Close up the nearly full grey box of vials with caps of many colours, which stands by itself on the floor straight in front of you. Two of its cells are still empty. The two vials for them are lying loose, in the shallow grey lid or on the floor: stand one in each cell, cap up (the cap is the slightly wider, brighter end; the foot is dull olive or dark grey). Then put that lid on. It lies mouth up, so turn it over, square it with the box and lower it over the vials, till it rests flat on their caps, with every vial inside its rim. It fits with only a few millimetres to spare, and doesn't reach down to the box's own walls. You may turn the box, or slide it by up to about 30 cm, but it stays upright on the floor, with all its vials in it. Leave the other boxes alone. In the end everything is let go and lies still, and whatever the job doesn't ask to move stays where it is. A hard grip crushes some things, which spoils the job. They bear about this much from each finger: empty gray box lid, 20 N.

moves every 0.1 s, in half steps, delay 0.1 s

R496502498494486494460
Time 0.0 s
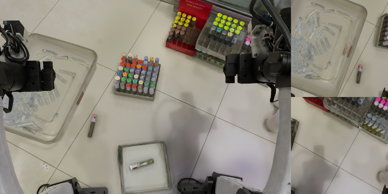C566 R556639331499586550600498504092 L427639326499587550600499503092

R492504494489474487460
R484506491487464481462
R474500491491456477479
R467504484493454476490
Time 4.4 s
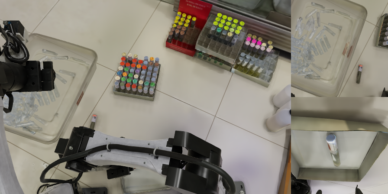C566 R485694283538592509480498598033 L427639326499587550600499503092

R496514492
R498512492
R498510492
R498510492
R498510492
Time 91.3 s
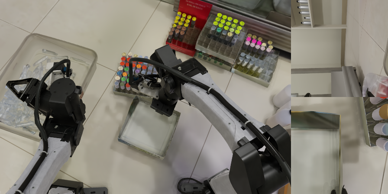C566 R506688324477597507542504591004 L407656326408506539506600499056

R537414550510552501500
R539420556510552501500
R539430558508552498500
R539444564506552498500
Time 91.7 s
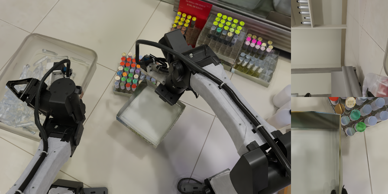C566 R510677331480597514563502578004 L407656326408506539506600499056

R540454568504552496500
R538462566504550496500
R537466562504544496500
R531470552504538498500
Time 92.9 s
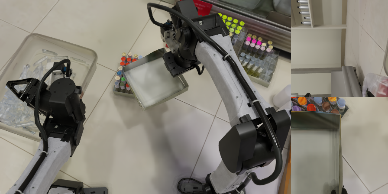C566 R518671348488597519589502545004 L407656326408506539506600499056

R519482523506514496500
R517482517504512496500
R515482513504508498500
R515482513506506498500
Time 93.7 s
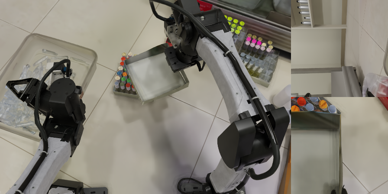C566 R519669351490597521592501539004 L407656326408506539506600499056

R506494502
R502494502
R502496500
hold
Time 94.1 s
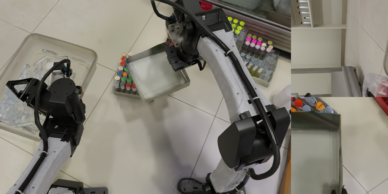C566 R520669351491597522592500538004 L407656326408506539506600499056

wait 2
L520482495500510500500
L543464488500520500500
L565456491504532498500
L576460500508536498500
L562478503506528498500
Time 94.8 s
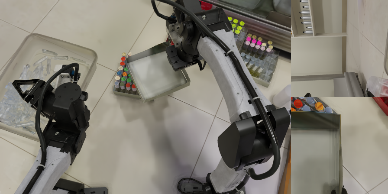C566 R520669351491597522592500538004 L414652325414506550505600498056

L564490505500530500500
L572494504500532500500
L562494501502528500500
L562498497500530500500
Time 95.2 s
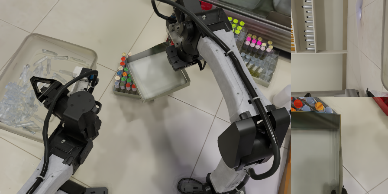C566 R520669351491597522592500538004 L427649326425505565506600498056

L570502496498532500500
L560506495498528500500
L564508495500528500500
L571508492500532498500
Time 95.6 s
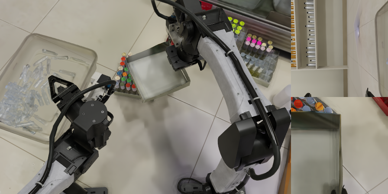C566 R520668351491597522592500538004 L438649327437505578504600497056

L563510489500528500500
L561514485500528500500
L569518482500532500500
L561522483498528502500
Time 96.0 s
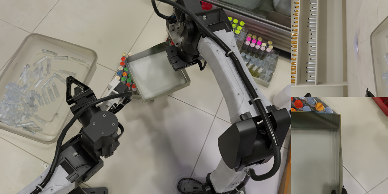C566 R520668351491597523592500538004 L452648325455505589505600497056

L561526479498528504500
L567530476498530504500
L559532475496528506500
L560532473496528506500
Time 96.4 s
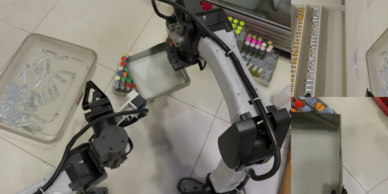C566 R520668351491597523592500538004 L465649322472504596506600497056

L566534470496530506500
L562536469496528506500
L562538467498528504500
L564542463498528502500
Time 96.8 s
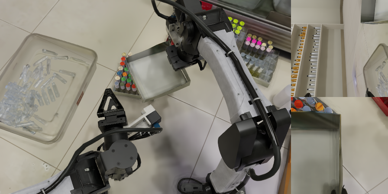C566 R520668351491597523592500538004 L475650318487505599504600496056

L564544463498528504500
L562548463498526504500
L556548465498522504500
L548548471498518506500
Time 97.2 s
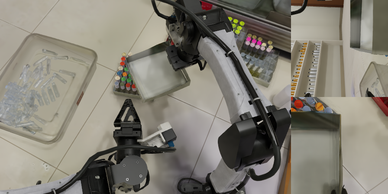C566 R520668351491597523592500538004 L489654311505505600504600495056

L533550482498510504500
L522550493498504504500
L514550497
L508544496
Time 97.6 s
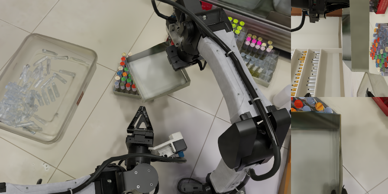C566 R520668351491597522592500538004 L496659310510505599503600495056

L500540500
L494536506500496504500
L489536509500494504500
L489536511500494508500
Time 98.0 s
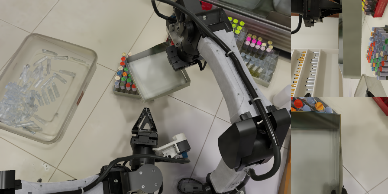C566 R520668351491597522592500538004 L498661310510504599506600495056

L483536513497492510500
L483532511497494510500
L484526507498494508500
L484522505498496506500
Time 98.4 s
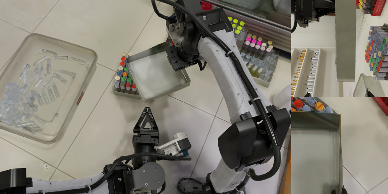C566 R520668351491597522592500538004 L498663311508505600504600495056

L484520503
L484518503
L486518503
L486516501
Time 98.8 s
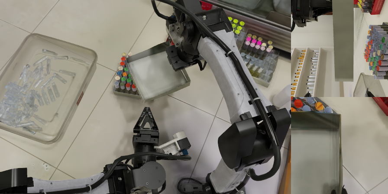C566 R520668351491597522592500538004 L497665312507506600502600494056

L490512501
L494506500
hold
hold
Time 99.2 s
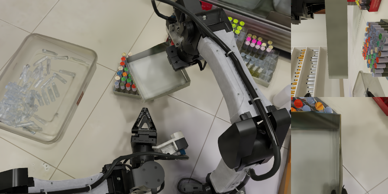C566 R520668351491597522592500538004 L496666312507506600501600494056

hold
L501500514
L503500524
L507502524
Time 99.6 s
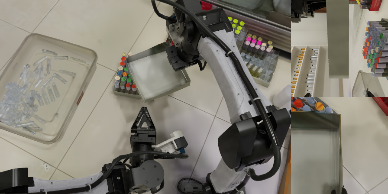C566 R520668351491597522592500538004 L495666313505506600504600494056

L513506521500506508500
L513504519500506506500
L513504519500506508500
L513504513500506508500
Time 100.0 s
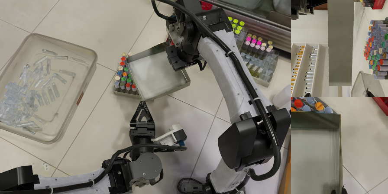C566 R520668351491597522592500538004 L495666317504505600505600494056

L513502513500506508500
L513502515500506506500
L513500517500504504500
L513500511500506504500
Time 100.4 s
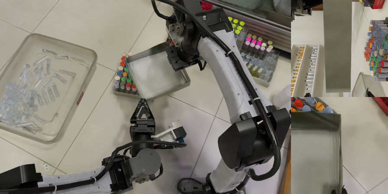C566 R520668351491597522592500538004 L495667319504506600503600494056

L514498507500506504500
L514494505
L514494503
L512494503
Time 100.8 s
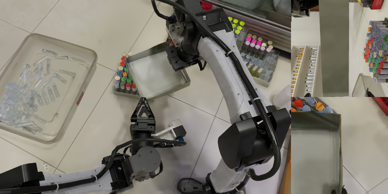C566 R520668351491597522592500538004 L495667320505506600503600494056

L512494503
L510494503
L508494502
L506492502
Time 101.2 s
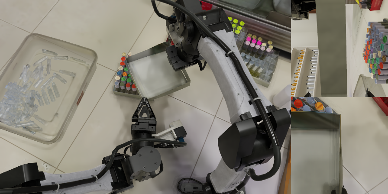C566 R520668351491597522592500538004 L496667320506507600500600493056

L506492502
L504492502
L502496500
hold
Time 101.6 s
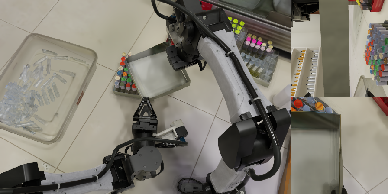C566 R520668351491597522592500538004 L497667320506506600501600494056

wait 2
L496498504
L494498508
L494498508
L498498504
hold
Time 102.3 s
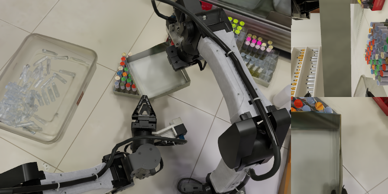C566 R520668351491597522592500538004 L496666321506506600501600494056

hold
hold
L498498502
L496498502
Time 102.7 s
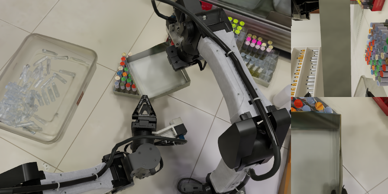C566 R520668351491597522592500538004 L496667321506506600501600494056

L498498502500500500495
L498498500500500500495
L498496500500500498493
L498498500500500500493
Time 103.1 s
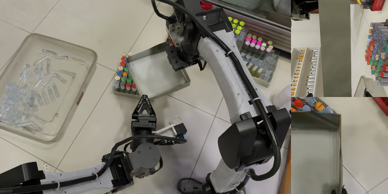C566 R520668351491597522592500538004 L496667322506506600501600494051

L498496500500500498493
L498498500500500500493
L498498500500500500493
L498500500500500500493
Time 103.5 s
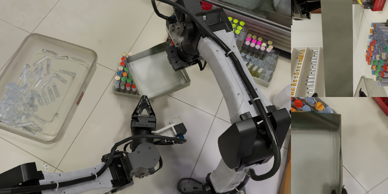C566 R520668351491597522592500538004 L496666322506506600501600494040

L500500500500500500493
L500502500500500500493
L500502500500500500493
L500502500500500500495
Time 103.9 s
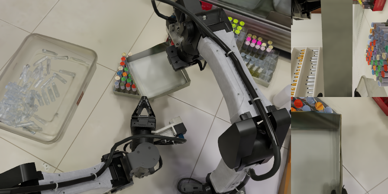C566 R520668351491597522592500538004 L496666322506506600501600494030

hold
hold
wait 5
R500500500500500500525
R500500500500500500525
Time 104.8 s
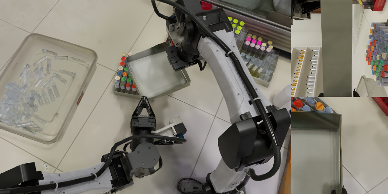C566 R520668351491597522592500538010 L496666322506506600502600494029

R500500500500500500512
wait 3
R498486504504500500500
R498472506510500503500
R496442506510500503500
R498414506508500502500
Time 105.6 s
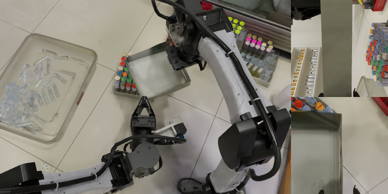C566 R520667351491597522592500538028 L496666322506506600502600494029

R495426512510500503500
R523460519508500502500
R553490515
R567488514500498502500
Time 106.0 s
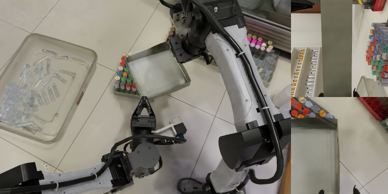C566 R525656351491596526593499536028 L496666322506506600502600494029

R562494509507492518500
R552502501510486535500
R545514484514482545500
R531520478515478549500
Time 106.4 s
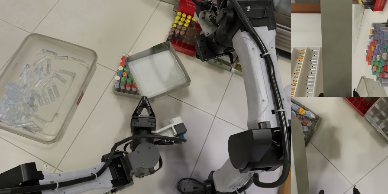C566 R538657352483594530594506534028 L496666322506506600502600494029

R511530473515474553500 L500502498498496456500
R502536472517474555500 L498502498495494412500
R490540471519474557500 L498500498493492373500
R482538471521474557500 L498498498492490353500
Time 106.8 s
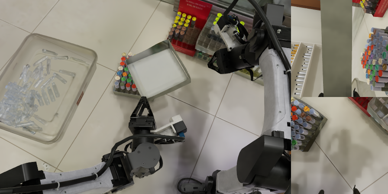C566 R545665348460585535589526539028 L496666322506506600523597493029

R469534472523476557500 L498496498492490343500
R461530476525478557500 L500492498493490337500
R447524479525480557500 L500490498493490335500
R439520481525480557500 L500490500493490335500
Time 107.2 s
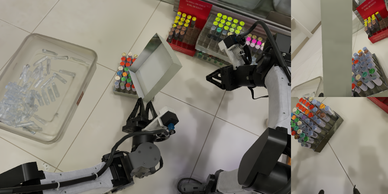C566 R544674343437569537576544547028 L495667322506506600582557492029

R431510484523482555500 L500490500493488335500
R427504488521486555500 L500490498493490333500
R442492493512490541500 L500488498493488333500
R460484490500492530500 L500488500493488333500
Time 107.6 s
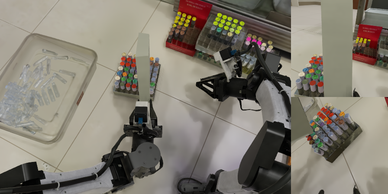C566 R536680341422548540562553558028 L495668322505507600598483496029

R476478495501494520500 L498488500493488333500
R482484497501496514500 L498486500495490333500
R484488497499496510500 L498486500495488335500
R486490497500496508500 L498488498493490337500
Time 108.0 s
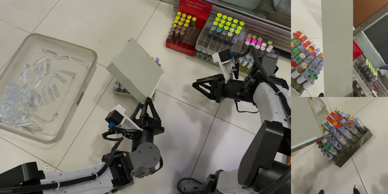C566 R534679341418542539557557559028 L496668322505507600556417503029

R488492499500498506500 L505498518498482384500
R492496500 L512504537504474428500
R496498500 L523512559506470464500
L524512569505470482500
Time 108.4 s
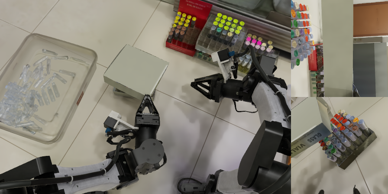C566 R532678341416539539555559559028 L499671327498506600504400506029

L517506557505474490500
L515506549504478494500
L516504545506480494500
L514506541504482496500
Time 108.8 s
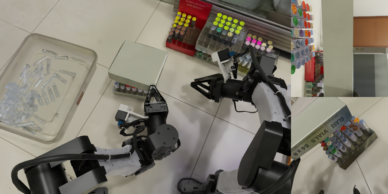C566 R532677341416539538555559559028 L502675335489506599501400506029

L510508535504482498500
L508504528504484498500
L507506524504484498500
L503502520504486500500
